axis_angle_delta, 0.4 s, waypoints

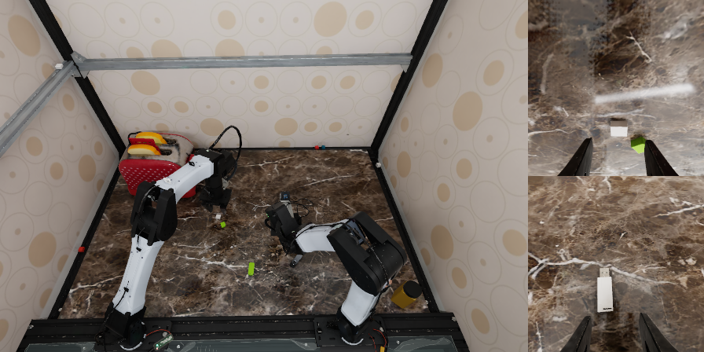R 354 -139 39, 75 -2 -66, 0 -100 3, 45. L 395 103 38, -11 3 -99, -20 -98 0, 46. Camera -147 -57 867, 65 -1 -76, -2 -100 0

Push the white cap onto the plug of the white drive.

right position: 2.0 1.0 0.4; rotation: 0.11 -0.93 0.34 8.9; gripper: 4.6
left rotation: -0.29 -0.79 -0.55 0.5; gripper: 4.6
